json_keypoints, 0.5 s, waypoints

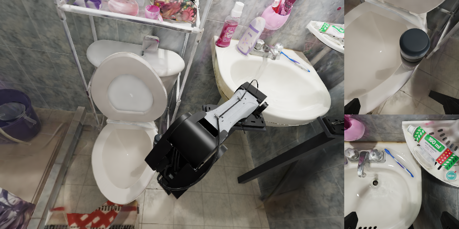R 276 -181 314, 47 -1 -88, -2 -100 0, 95. L -38 431 -258, 57 33 -75, 46 -89 -3, 95. Camera -314 519 449, 56 -14 -81, -1 -99 17
{"right": {"points": [219.4, -179.7, 420.2, 277.4, -123.3, 314.6, 275.2, -237.9, 314.4]}, "left": {"points": [-106.7, 392.4, -167.1, -11.6, 380.7, -259.3, -64.7, 482.2, -255.7]}}

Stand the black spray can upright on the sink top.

{"right": {"points": [219.4, -179.7, 420.2, 277.3, -123.3, 314.6, 275.1, -237.9, 314.4]}, "left": {"points": [-100.5, 387.7, -166.6, -0.4, 376.0, -253.4, -54.5, 477.0, -253.7]}}
